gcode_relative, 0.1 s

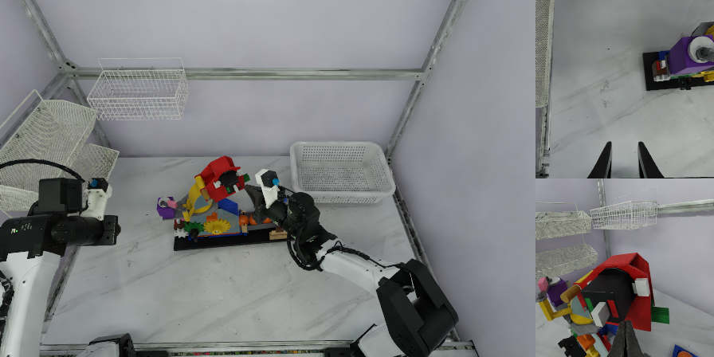R 369 -5 275, 69 72 -1, 72 -69 -3, 0. L 249 324 267, 52 -1 -85, 0 -100 1, 21. Camera -120 -41 891, 65 -2 -76, -2 -100 1

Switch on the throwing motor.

T2 G91 G1 X0.0 Y0.0 Z0.0 A0.0 B0.0 C0.0 S20.9
